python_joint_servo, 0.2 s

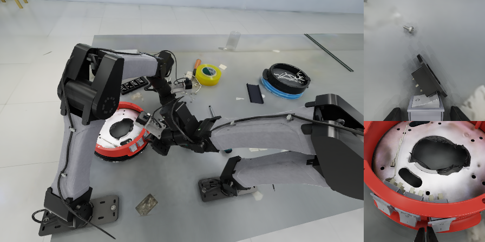R joints 46 69 22 5 -11 -10, 189 23 62, 35 66 -66, 88 -48 -1, 3. L joints -34 132 103 -44 22 51, 384 -103 19, 0 -45 -89, -100 -2 1, 52. Camera -80 1 555, 55 -18 -81, -19 -98 9
right.servo_j([0.804, 1.207, 0.390, 0.086, -0.198, -0.180])
right.gripper.move(0.003)
left.servo_j([-0.593, 2.305, 1.802, -0.774, 0.389, 0.893])
left.gripper.move(0.052)

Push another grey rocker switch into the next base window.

right.servo_j([0.799, 1.205, 0.386, 0.083, -0.202, -0.184])
